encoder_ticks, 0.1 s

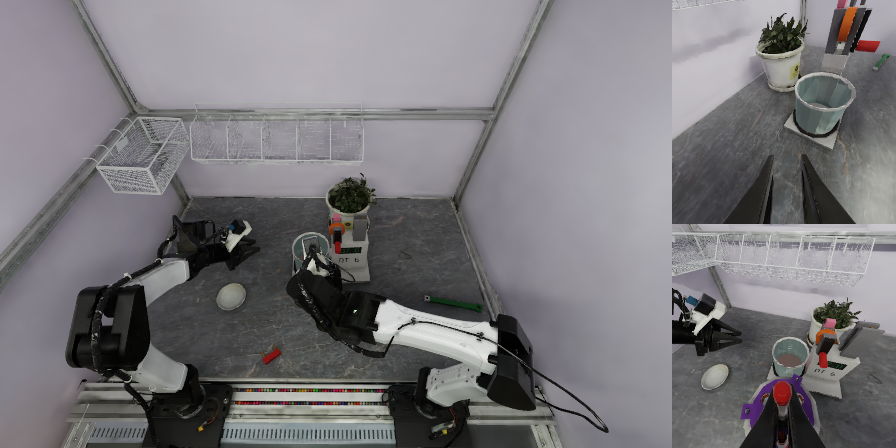R joints 69 77 63 -19 48 25, 251 -6 284, 90 26 -35, 28 -96 0, 11. L joints 1 90 50 0 47 38, 391 187 158, 53 -73 -44, -83 -54 -10, 25. Camera -132 -64 886, 64 0 -77, 0 -100 0
2836,2918,2761,1829,2591,2329,11,2064,3075,2617,2049,2585,2479,25

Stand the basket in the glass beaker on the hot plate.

2859,3046,2942,1693,2686,2434,0,2115,3230,2852,1638,2730,2825,25
